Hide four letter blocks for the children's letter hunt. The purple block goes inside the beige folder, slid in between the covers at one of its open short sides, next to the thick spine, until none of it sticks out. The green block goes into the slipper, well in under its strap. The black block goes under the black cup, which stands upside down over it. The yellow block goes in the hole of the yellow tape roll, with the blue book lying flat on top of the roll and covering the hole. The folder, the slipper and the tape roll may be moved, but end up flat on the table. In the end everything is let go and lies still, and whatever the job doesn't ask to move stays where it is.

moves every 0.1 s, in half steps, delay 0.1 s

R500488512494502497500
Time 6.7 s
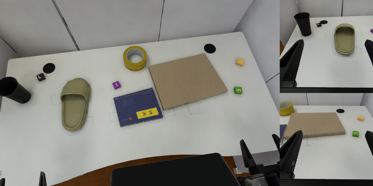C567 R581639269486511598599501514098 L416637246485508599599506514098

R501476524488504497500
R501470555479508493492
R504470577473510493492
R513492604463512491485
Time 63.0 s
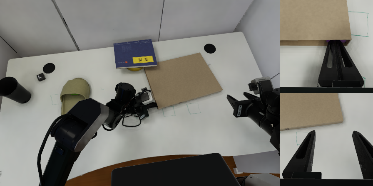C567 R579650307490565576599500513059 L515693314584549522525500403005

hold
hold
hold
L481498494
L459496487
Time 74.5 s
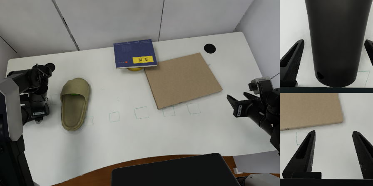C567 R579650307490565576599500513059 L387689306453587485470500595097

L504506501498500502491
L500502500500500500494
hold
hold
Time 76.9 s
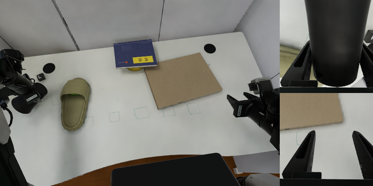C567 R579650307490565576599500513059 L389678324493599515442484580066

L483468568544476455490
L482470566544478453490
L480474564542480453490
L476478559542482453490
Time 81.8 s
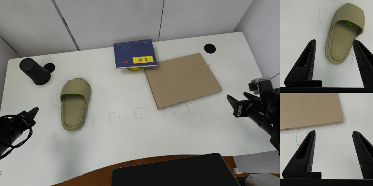C567 R579650307490565576599500513059 L404651294496570571591472532060

L526488455509528543500
L516490468506520531500
L513492477506514519500
L505492489505506509500
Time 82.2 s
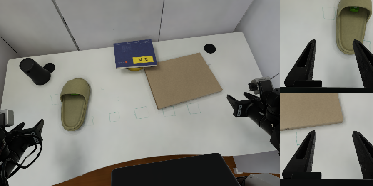C567 R579650307490565576599500513059 L407650286491566575599497514060

L503494494
L500494500
hold
hold
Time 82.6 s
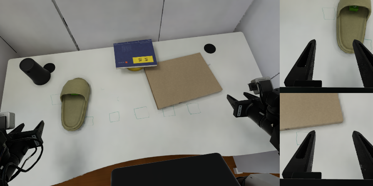C567 R579650307490565576599500513059 L408650285491565576599499513060

hold
hold
hold
hold
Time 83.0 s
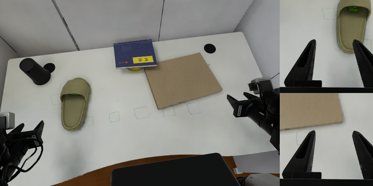C567 R579650307490565576599500513059 L408649285491565576599499513060

hold
hold
hold
hold
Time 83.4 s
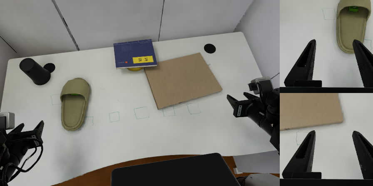C567 R579650307490565576599500513059 L408649285491564576599499513060

hold
hold
hold
hold
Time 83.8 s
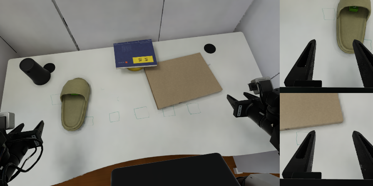C567 R579650307490565576599500513059 L408649285491564576599499513060

done
